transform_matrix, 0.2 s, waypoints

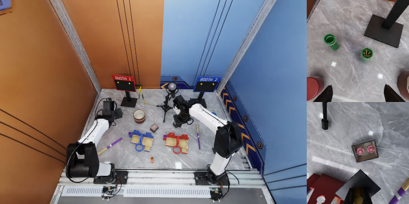R 324 -133 109, 13 5 -99, 31 -95 -1, 13. L 384 331 133, 67 13 -73, 24 -97 4, 71. Camera -122 41 892, 63 1 -78, 1 -100 -1
right matrix: 0.941 0.313 0.131 0.324 0.308 -0.950 0.052 -0.133 0.140 -0.008 -0.990 0.109; gripper: 0.013
left matrix: 0.706 0.243 0.666 0.384 0.206 -0.969 0.135 0.331 0.678 0.042 -0.734 0.133; gripper: 0.071

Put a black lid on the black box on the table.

right matrix: 0.951 0.273 0.145 0.313 0.270 -0.962 0.042 -0.063 0.151 -0.001 -0.989 0.099; gripper: 0.005
left matrix: 0.781 0.355 0.513 0.353 0.305 -0.935 0.182 0.390 0.544 0.015 -0.839 0.093
